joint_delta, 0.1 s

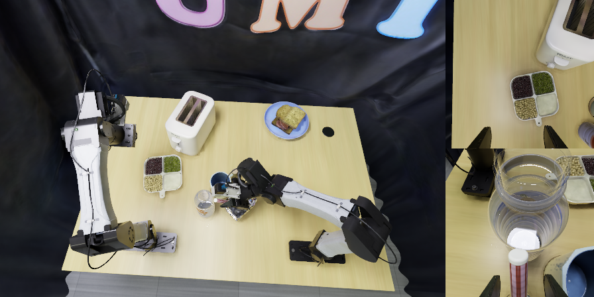R joints 55 87 51 -16 -32 -33, 144 47 130, -13 74 -66, 99 16 -1, 41. L joints 14 78 99 -83 7 13, 279 359 320, 48 0 -88, -1 -100 0, 49. Camera -100 44 1002, 46 1 -89, 6 -100 1

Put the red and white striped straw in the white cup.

R500502501494499498501 L500500500500500500501
